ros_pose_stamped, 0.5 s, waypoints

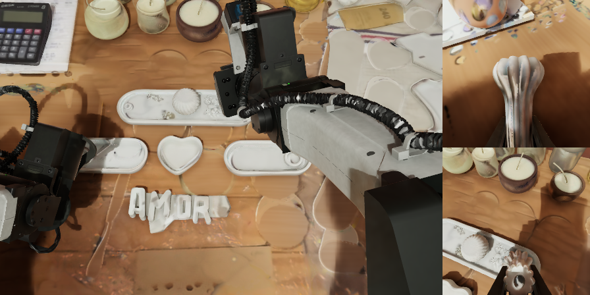R 440 -84 98, 67 25 -69, 34 -94 -1, 24. L 278 272 16, 37 63 -68, 86 -52 -1, 26. Camera 43 -66 625, 46 1 -89, 1 -100 0
right_pose: {position: {x: 0.4401, y: -0.0842, z: 0.0981}, orientation: {x: -0.906, y: -0.159, z: -0.385, w: 0.072}}
right_gripper: {position: 0.0240}
left_pose: {position: {x: 0.2776, y: 0.2718, z: 0.0161}, orientation: {x: -0.798, y: -0.450, z: -0.348, w: 0.200}}
left_gripper: {position: 0.0257}

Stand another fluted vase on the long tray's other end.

right_pose: {position: {x: 0.4399, y: -0.0842, z: 0.0858}, orientation: {x: -0.907, y: -0.160, z: -0.383, w: 0.070}}
right_gripper: {position: 0.0516}
left_pose: {position: {x: 0.2777, y: 0.2718, z: 0.0161}, orientation: {x: -0.798, y: -0.450, z: -0.348, w: 0.201}}
left_gripper: {position: 0.0082}
